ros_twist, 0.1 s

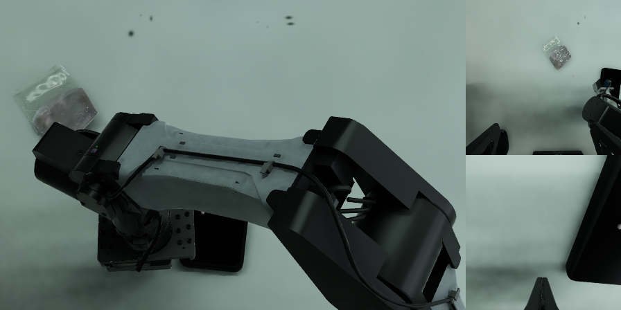R 202 91 26, -3 -3 -100, 0 -100 3, 2. L 267 273 306, 45 1 -89, -1 -100 -2, 95. Camera -83 17 823, 47 -3 -88, -6 -100 0

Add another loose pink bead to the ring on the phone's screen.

right_twist: {linear: {x: 0.046, y: -0.076, z: 0.043}, angular: {x: 0.00, y: 0.00, z: 0.00}}
right_gripper: {position: 0.000}
left_twist: {linear: {x: 0.000, y: 0.000, z: 0.000}, angular: {x: 0.00, y: 0.00, z: 0.00}}
left_gripper: {position: 0.095}
